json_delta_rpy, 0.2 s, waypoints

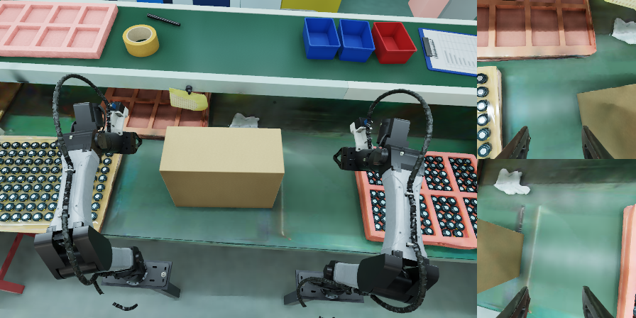R 330 -313 266, 52 24 -82, 14 -97 -19, 52. L 354 347 248, 59 -16 -79, -8 -99 14, 52. Camera -115 0 977, 51 1 -86, 6 -100 3

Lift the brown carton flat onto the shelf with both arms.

{"right": {"position": {"x": 38.6, "y": 37.7, "z": -12.9}, "rotation": {"roll": 8.7, "pitch": -9.4, "yaw": 7.3}, "grip": 0.31}, "left": {"position": {"x": 48.8, "y": -7.1, "z": -7.7}, "rotation": {"roll": -6.7, "pitch": -15.5, "yaw": -4.0}, "grip": 0.31}}
